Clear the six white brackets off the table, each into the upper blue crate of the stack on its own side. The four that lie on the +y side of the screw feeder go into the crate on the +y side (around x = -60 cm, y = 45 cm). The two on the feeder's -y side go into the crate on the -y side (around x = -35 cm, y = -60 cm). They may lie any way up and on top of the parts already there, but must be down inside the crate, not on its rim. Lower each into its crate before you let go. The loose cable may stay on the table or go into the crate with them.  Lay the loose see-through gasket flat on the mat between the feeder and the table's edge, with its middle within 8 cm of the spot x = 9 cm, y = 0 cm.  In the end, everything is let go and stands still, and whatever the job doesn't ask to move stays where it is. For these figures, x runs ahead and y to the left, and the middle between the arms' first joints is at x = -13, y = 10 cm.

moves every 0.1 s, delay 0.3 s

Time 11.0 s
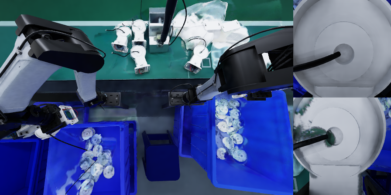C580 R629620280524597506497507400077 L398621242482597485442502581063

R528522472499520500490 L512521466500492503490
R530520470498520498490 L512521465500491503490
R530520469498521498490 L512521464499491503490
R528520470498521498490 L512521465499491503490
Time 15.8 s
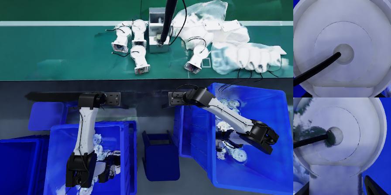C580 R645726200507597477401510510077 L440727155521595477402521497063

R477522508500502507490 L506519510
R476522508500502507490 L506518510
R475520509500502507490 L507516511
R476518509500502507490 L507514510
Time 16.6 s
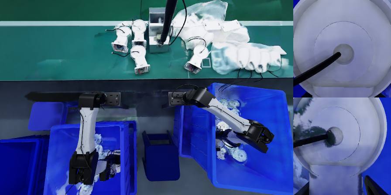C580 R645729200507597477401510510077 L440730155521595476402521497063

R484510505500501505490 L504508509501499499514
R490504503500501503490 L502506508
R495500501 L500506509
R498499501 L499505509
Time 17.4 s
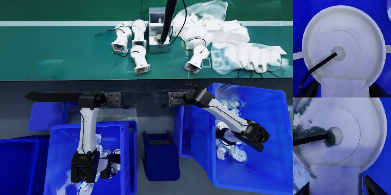C580 R639733202501597476401504511077 L441733155523594475403523496077

L500503506
L500502505
L500502505
L500502505
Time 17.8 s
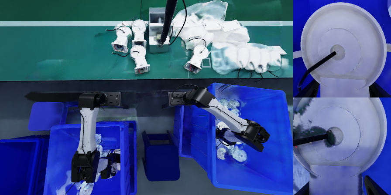C580 R639733202501597476401504511077 L441733156523594475403523496077

L500502505
L500502505
L500502505
L500502505
L500502505
L500502504
L500502504
L500502504
R501499499500500500519 L500488498
R501499499500500500519 L500474491
R501499500500500500517 L501461483
R508485494 L500437471496501499500
R508485494 L500437458491501500500
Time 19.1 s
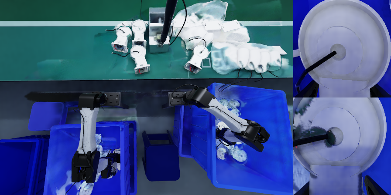C580 R639733201501597476401504512086 L441734158522595478403522496077

R508486494 L500446453487500500500
R511479491 L499440450485500500500
R508467494 L498428462486500500500
R505471496 L498433461486500500500
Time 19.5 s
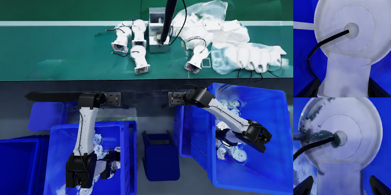C580 R641730200501597476401504512094 L442726164523597488403523499077

R505479496 L498443450484500500500
R504474497 L497439452483500500500
R496466504 L493433474486501501500
R494451505 L489420487486501503500
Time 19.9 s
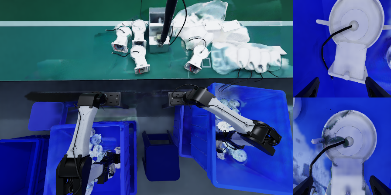C580 R644721198502597475401505512094 L442716166523597490403523500077

R501459500 L488430473483501503500
R504458504 L484435475482501504500
R498461515 L480441486483501505500
R492461532502498503500 L475438505486501507500
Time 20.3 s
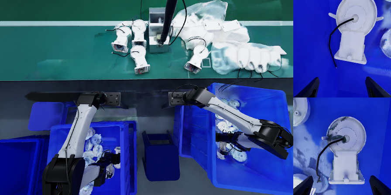C580 R643710198501597476401504512094 L442703172522597491403522500077

R499458538501496502500 L472433503484501508500
R508459544500491501500 L471431497482502509500
R509462547500487501500 L471432496481503509500
R506466547500483502500 L470434499482508510500
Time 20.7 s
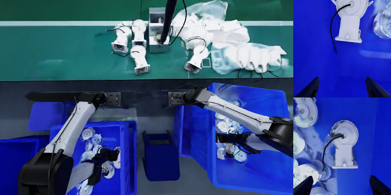C580 R641696202501597476401504512094 L439691184519598493402519501077

R504468547500480502500 L469436503484512510500
R505469544500478502500 L469437505485518511500
R507469543500476502500 L469437508487523511500
R509468542500475503500 L468440515489526510500
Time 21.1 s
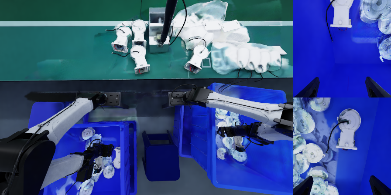C580 R644682217505597476400504498094 L433675196512599489401513505077

R508469542500474503500 L466442520491528510500
R506473539501476504500 L466452521492526508500
R504478535501478504500 L468460520493524507500
R502482532501481504500 L470467519494521506500
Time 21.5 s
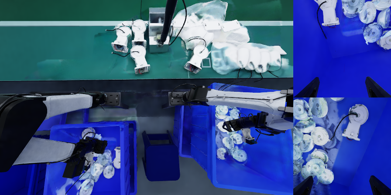C580 R648671230510596476403504476094 L427659207501599483403505523077

R501483532502481504500 L470470519493520505500
R501482533502481504500 L469470519492519505500
R503481533502481503500 L468472519492518505500
R502481533502481503500 L468472520492517505500
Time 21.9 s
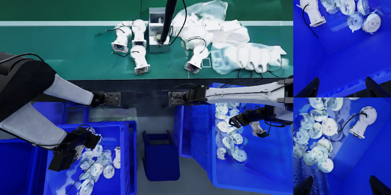C580 R651662240514596476410503457094 L420650219493599486410500544077

R501481534502481503500 L468473521493517506500
R499482533502481503500 L469474521493515506500
R496483532502481503500 L469474522493514506500
R492484532502481503500 L469475523493513506500
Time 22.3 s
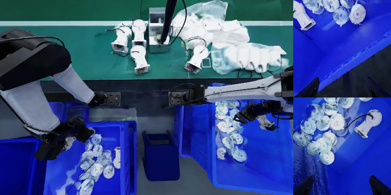C580 R652654248517596478418501442094 L413644230490599488422500562077

R489485531502481504500 L469475523494512507500
R485485531502481504500 L470475523494511507505
R482486530502481503500 L469474524494510507505
R479487529503481503500 L466471523493510508500
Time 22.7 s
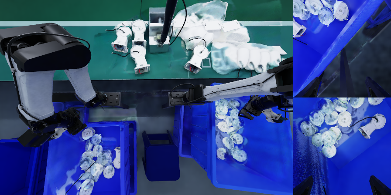C580 R652647256520596480429500429094 L406640242487599490436499577077

R478487529503481503500 L465468522493510510500
R478487529503480503500 L464466523493509512500
R477487530502480503500 L464466525494509513500
R476487530502480503496 L467467528495509513500
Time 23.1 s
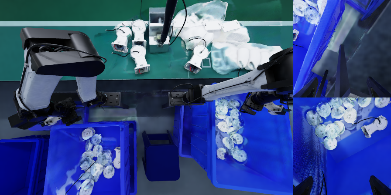C580 R647641264522596483442499419094 L402637255489599494452500588082

R476488530502480503500 L469467531497509513500
R475489529503481503500 L471467533498508513500
R475489528502481504500 L475467535499509514500
R474488528502481504500 L479467538500509513500
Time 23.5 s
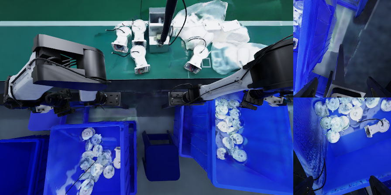C580 R640635271525596487457499410092 L397633265488599494468502595082

R474488528502481504500 L482468539501509513500
R473489528502481504500 L486467541502509513500
R473489528502481504500 L489468542502509513500
R473490528502481505500 L492468542503509512500
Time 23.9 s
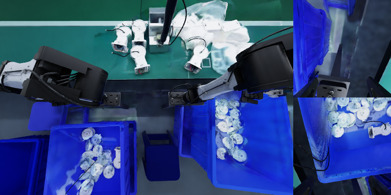C580 R633629279527596491473499404091 L397628277487599495485503599082

R472490527502481505500 L497468542505508512505
R471489527502481505500 L501468542506508512505
R472489526501481505500 L504468543507509511500
R472489527501481505500 L508469542507509511500
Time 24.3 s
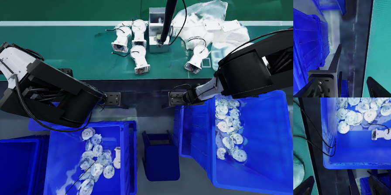C580 R627623286529596496490499401091 L399623289486599495502505600083

R472488527501482505500 L511469541508509510500
R474486527501482504500 L515470539509509509500
R475483527502482503500 L519472537510509508500
R477482528502483503500 L523474536510509508500
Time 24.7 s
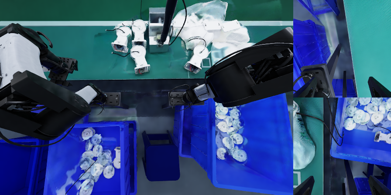C580 R618619293528596500507498400091 L406618300483599497519507598086

R477483528502483503500 L526476535511510507500
R476486528501483503500 L528478533511509506500
R474489528502483503500 L531479531512509505500
R474490528502484503500 L533481531513509504500
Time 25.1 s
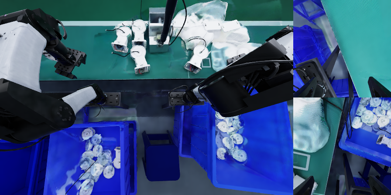C580 R611615300526596505525498403091 L416615307481598499536508593086

R475491528502485502500 L536482530513509503500
R475492530502485502500 L537482529513509502500
R475494530502486502500 L539482529514509501500
R476495529502486502500 L541483529514509500500
